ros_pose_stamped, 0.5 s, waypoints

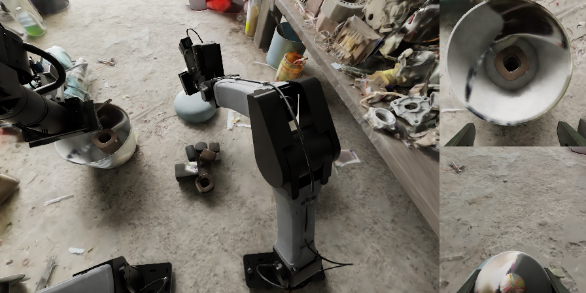R 578 34 134, 79 39 -48, 47 -88 6, 54. L 322 280 199, 36 11 -93, 28 -96 0, 80. Camera 60 -10 557, 48 -8 -87, -8 -100 4
right_pose: {position: {x: 0.5777, y: 0.0342, z: 0.1336}, orientation: {x: -0.831, y: -0.223, z: -0.500, w: 0.100}}
right_gripper: {position: 0.0536}
left_pose: {position: {x: 0.3218, y: 0.2804, z: 0.1990}, orientation: {x: -0.972, y: -0.136, z: -0.191, w: 0.029}}
left_gripper: {position: 0.0796}

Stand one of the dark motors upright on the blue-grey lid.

right_pose: {position: {x: 0.5914, y: 0.0408, z: 0.1165}, orientation: {x: -0.831, y: -0.185, z: -0.511, w: 0.114}}
right_gripper: {position: 0.0131}
left_pose: {position: {x: 0.3217, y: 0.2805, z: 0.1991}, orientation: {x: -0.972, y: -0.136, z: -0.190, w: 0.029}}
left_gripper: {position: 0.0805}
